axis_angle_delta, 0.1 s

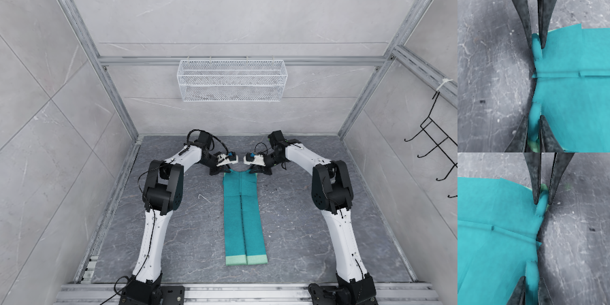R 488 -46 28, 3 70 -72, 99 8 12, 12. L 494 63 26, 9 -69 -72, -99 1 -14, 13. Camera -47 64 799, 64 0 -77, 0 -100 0

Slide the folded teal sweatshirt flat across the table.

right position: 0.1 0.1 0.2; rotation: -0.44 -0.73 0.53 0.1; gripper: 0.9
left position: 0.0 0.0 0.0; gripper: 1.1
